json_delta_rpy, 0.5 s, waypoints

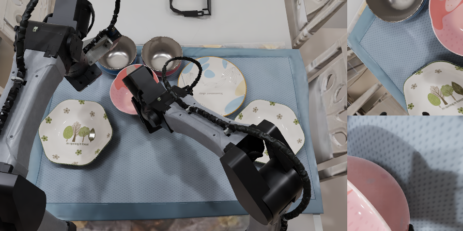R 341 48 54, 36 22 -90, -79 -45 -43, 3. L 375 192 201, 34 10 -94, -68 -66 -32, 30. Camera -1 0 850, 38 -3 -92, -1 -100 3

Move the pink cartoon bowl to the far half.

{"right": {"position": {"x": 0.2, "y": -0.5, "z": -0.1}, "rotation": {"roll": -0.2, "pitch": -0.3, "yaw": 0.0}, "grip": 0.45}, "left": {"position": {"x": -0.7, "y": 0.1, "z": -0.2}, "rotation": {"roll": 0.3, "pitch": -0.3, "yaw": -0.3}, "grip": 0.32}}
